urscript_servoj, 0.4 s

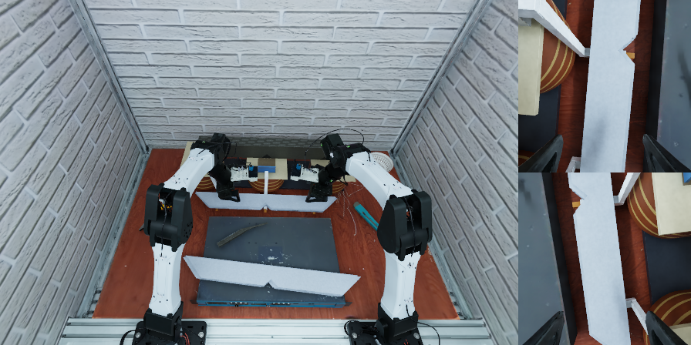R joints 16 120 107 -64 -20 -64, 423 -122 126, 11 39 -91, 99 -16 5, 75. L joints -13 126 112 -67 22 73, 436 135 107, 5 -40 -91, -100 -5 -4, 77. Camera -118 64 890, 63 -1 -78, 0 -100 1
servoj([0.2840, 2.0954, 1.8593, -1.1106, -0.3530, -1.1088]) # right
rq_move(48) # right
servoj([-0.2346, 2.2067, 1.9580, -1.1705, 0.3839, 1.2720]) # left
rq_move(42) # left

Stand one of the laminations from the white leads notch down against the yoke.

servoj([0.3654, 2.2943, 2.1082, -1.2431, -0.3110, -1.1398]) # right
rq_move(58) # right
servoj([-0.2422, 2.3080, 2.0147, -1.2074, 0.3186, 1.3528]) # left
rq_move(72) # left
